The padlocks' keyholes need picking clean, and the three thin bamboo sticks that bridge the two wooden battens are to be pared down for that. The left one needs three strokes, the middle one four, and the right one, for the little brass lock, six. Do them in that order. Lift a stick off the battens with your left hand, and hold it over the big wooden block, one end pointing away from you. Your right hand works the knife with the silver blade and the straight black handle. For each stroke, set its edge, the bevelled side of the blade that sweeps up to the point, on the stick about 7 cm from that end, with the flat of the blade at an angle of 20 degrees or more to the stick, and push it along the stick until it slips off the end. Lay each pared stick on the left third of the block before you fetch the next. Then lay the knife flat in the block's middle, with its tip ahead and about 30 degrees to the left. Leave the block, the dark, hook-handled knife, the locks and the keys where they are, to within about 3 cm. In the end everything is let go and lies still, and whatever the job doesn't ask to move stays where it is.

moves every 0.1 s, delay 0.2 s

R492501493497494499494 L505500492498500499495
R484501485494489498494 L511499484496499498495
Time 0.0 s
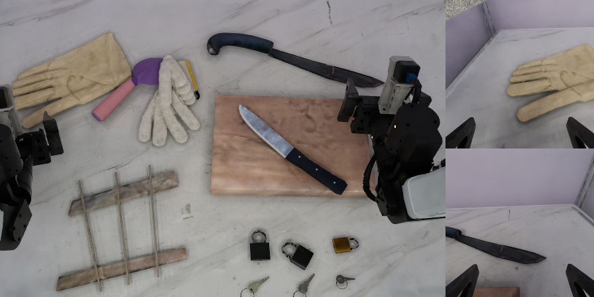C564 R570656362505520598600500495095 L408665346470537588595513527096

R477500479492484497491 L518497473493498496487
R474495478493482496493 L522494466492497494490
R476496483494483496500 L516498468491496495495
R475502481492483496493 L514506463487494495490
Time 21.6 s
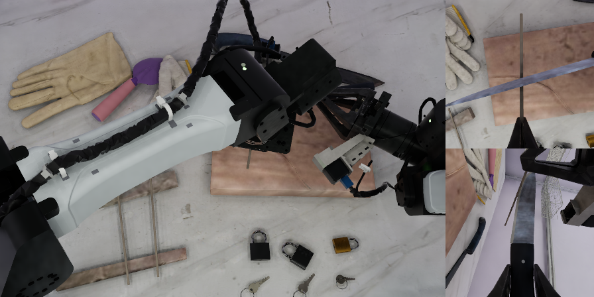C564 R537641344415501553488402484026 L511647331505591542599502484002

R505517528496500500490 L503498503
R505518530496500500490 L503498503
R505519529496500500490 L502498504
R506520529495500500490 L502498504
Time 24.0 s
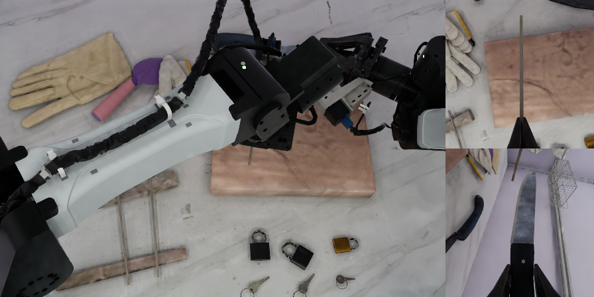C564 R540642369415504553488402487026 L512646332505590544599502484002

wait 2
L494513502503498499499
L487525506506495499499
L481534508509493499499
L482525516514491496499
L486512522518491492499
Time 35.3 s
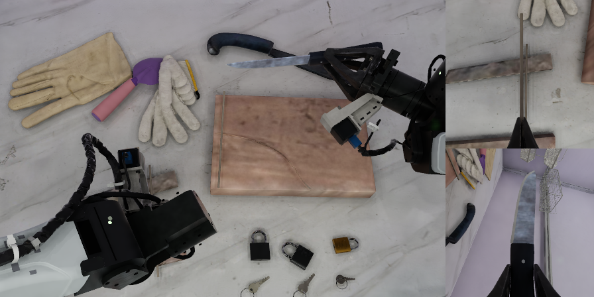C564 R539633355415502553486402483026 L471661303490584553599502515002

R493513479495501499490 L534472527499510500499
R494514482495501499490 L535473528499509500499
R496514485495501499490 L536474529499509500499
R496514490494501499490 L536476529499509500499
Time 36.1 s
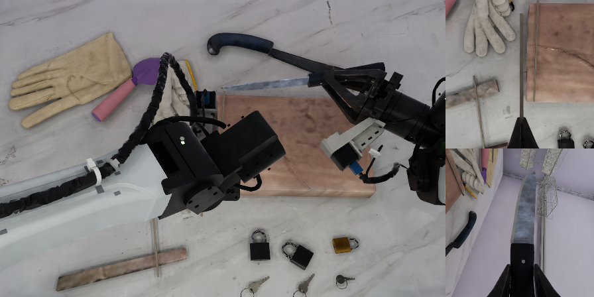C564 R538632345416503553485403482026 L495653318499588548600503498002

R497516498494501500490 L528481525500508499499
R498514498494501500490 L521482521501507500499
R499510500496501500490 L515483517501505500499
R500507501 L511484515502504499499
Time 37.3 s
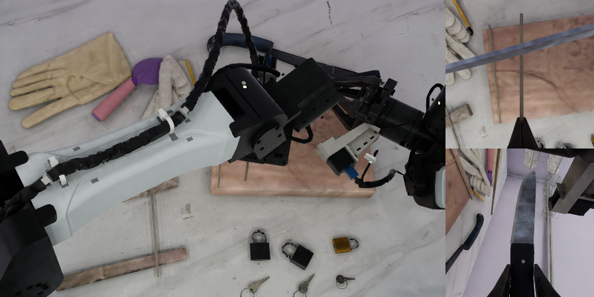C564 R537636345416506555485402487026 L511650329504590543599503484002

L502484511504500498499
L500485510504500498499
L501485510504500498499
L501485510504500498499
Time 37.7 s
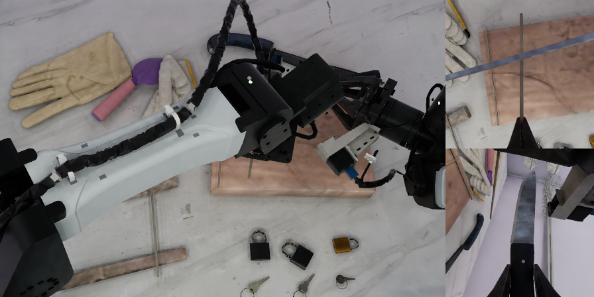C564 R537636345416506555485402487026 L512650329504591542599503484002

L501485510504500497499
L501486509504499498499
L500490507503499498499
L501491505503500499499
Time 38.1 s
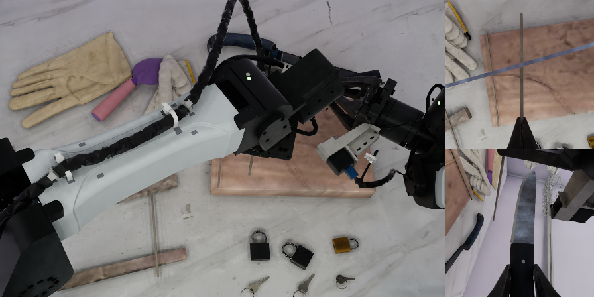C564 R537636345416506555485402487026 L512648330505590543599503484002

L500495503
L499496502
L499497502
L500497501
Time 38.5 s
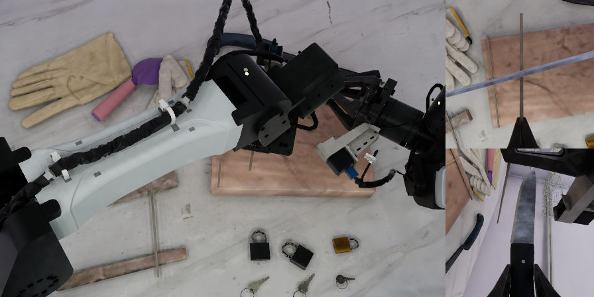C564 R537636345416506555485402487026 L512647331505590544599502483002

L500498501
L500498500
L501498500
L501498500
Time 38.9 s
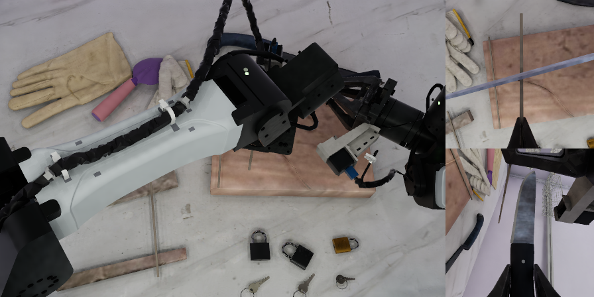C564 R537636345416506555485402487026 L512647331505589545599503484002

L501498500
L501498500
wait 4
R499507498
R499515496
R499521494
R499523493
R499512496
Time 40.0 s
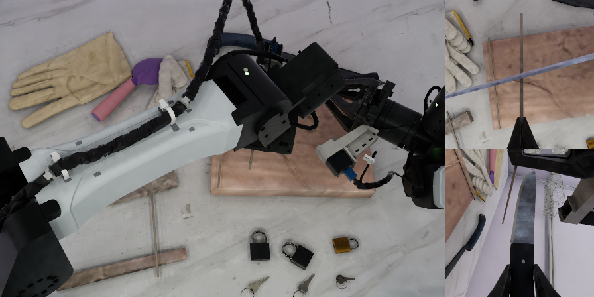C564 R537640345416507554485402489026 L512647332505589545599503484002

R500511498
R501513507
R503515515496500500490
R505516524495500499490 L500498501
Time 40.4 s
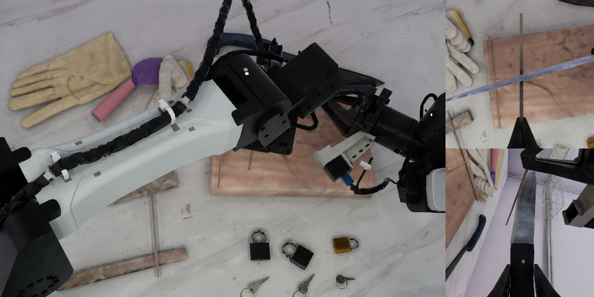C564 R537641345416503554485403483026 L512647331505589545599503484002

R505517526495501499490 L500498501
R505517526496501499490 L500498501
R507518526495501499490 L500498501
R508518527495501500490 L500498501
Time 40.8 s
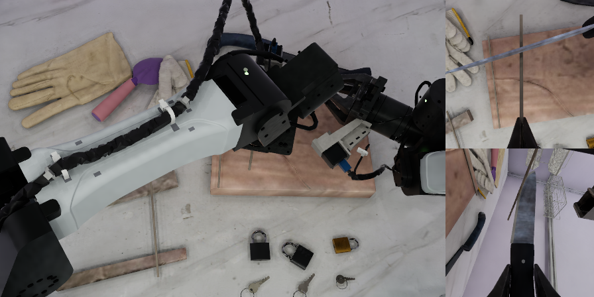C564 R537642353415503552485403482026 L512647331505590544599503483002

R509517527495502500490
R509516527495502500490
R509514526495501500490
R509498523495501500490
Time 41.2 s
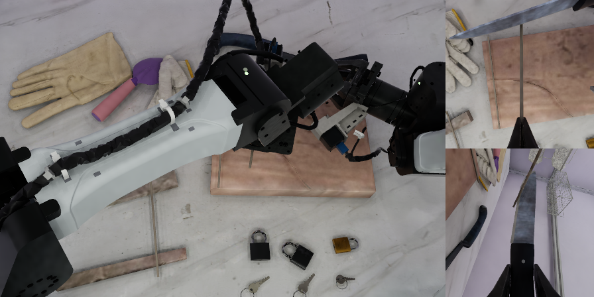C564 R538645362415503552485403482026 L512647332505589545599502484002

R508480519496501500490
R504471498 L499505498
R500468478 L499506498
R498469465 L499506498
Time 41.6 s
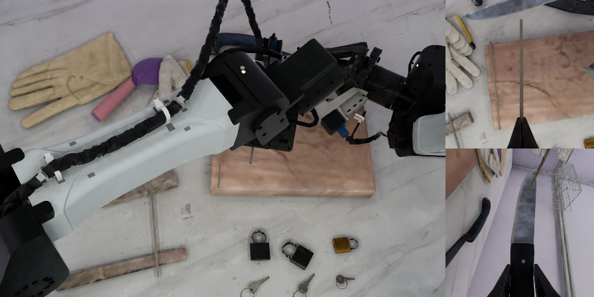C564 R540645368416506553485402487026 L512645332506588547599502484002

R496480459 L500506497
R494490457 L500506497
R493497456 L500506498
R495498462 L499506498
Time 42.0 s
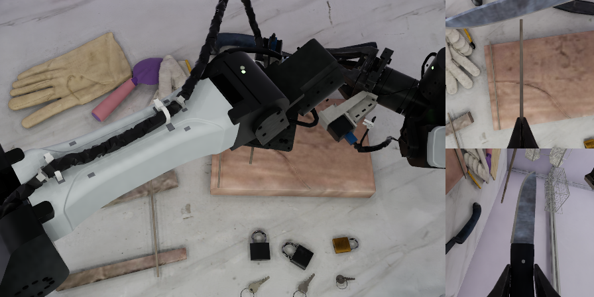C564 R539637356416506553485402487026 L512645332506588547599502484002

R495496468 L499506498
R497495481503501499490 L500505498
R498494490503501499490 L500505498
R499492497504501499490 L500505499
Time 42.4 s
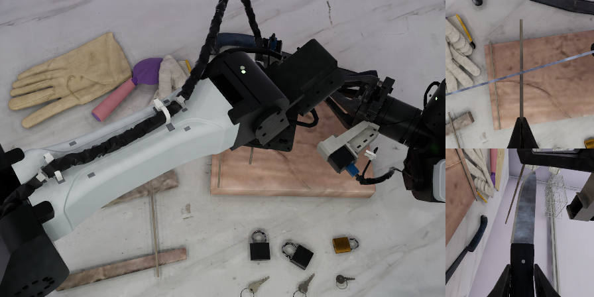C564 R537639345415507553485402490026 L512645332506588546599502484002

R500494498503501500490 L500504499
R499499497 L500504500
R499505496 L500504500
R499513495 L500504500
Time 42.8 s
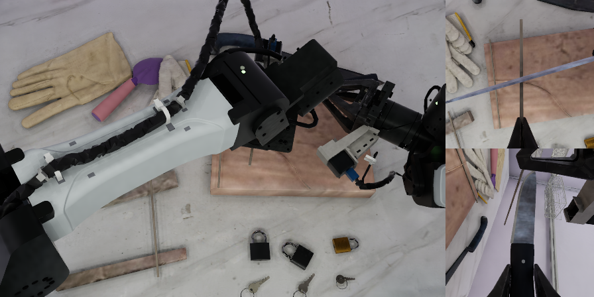C564 R537638345416507553485402488026 L512645332506589546599502484002

R499521495 L500503500
R499518498
R500512500
R502509510 L501495502
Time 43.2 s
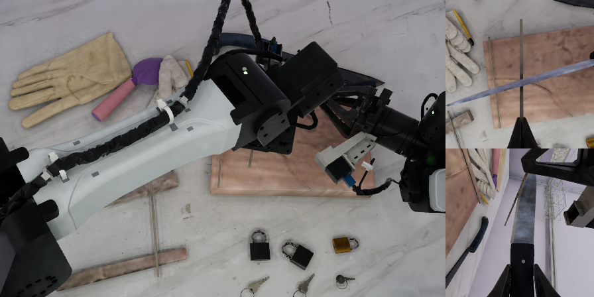C564 R537642344415505553485402486026 L512648331504590544599503483002

R503511518 L501494502
R505512526 L501494502
R505513528 L501494503
R505512527 L501494503
